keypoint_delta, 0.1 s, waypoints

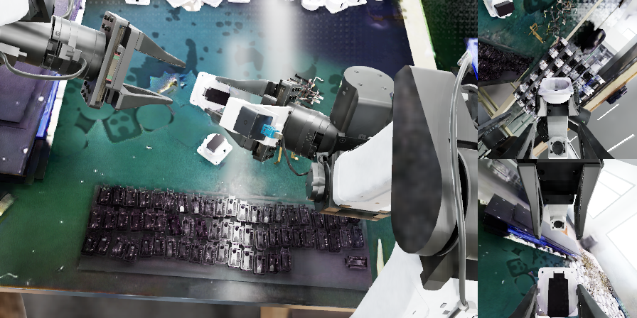R 43 497 371, -88 13 45, 26 -67 69, 41. L -24 466 367, 90 44 7, 28 -69 67, 45. Camera 699, 12 86 49, 99 -13 0

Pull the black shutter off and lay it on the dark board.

R500500500503495506499504495 L505502497504492499502497491
